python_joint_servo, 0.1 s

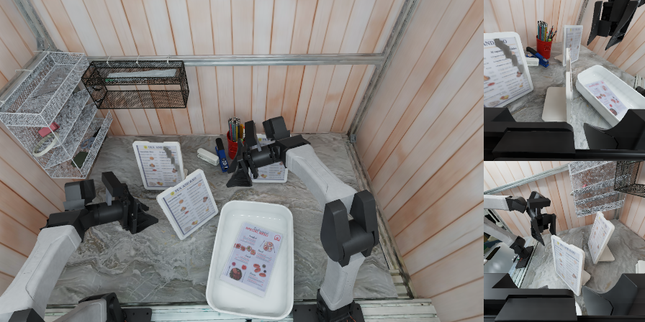R joints 19 106 93 -40 -66 -36, 346 -32 227, -7 94 -32, 97 -1 -24, 62. L joints 8 63 45 -32 53 28, 259 216 163, 49 -74 -46, -73 -63 25, 66. Camera -116 -65 877, 63 0 -78, -2 -100 -1
right.servo_j([0.331, 1.846, 1.622, -0.698, -1.152, -0.622])
right.gripper.move(0.062)
left.servo_j([0.134, 1.106, 0.779, -0.560, 0.926, 0.492])
left.gripper.move(0.066)

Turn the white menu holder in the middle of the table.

right.servo_j([0.348, 1.918, 1.670, -0.797, -1.195, -0.692])
left.servo_j([0.110, 1.092, 0.707, -0.502, 0.927, 0.439])
left.gripper.move(0.067)
